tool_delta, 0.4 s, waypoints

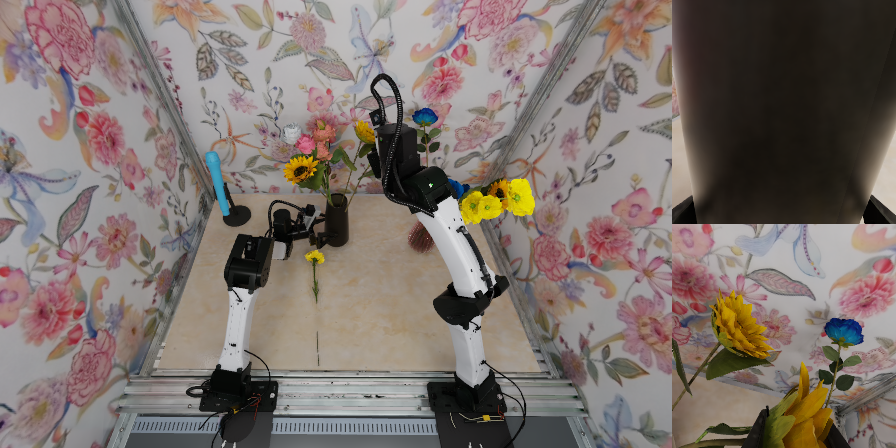R 140 417 598, 9 24 97, 90 -44 2, 31. L -11 797 643, 96 4 27, 27 -8 -96, 93. Camera 881, 1 77 63, 100 -1 0

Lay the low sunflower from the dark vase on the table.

R464443484518486487493 L522502461499504506501
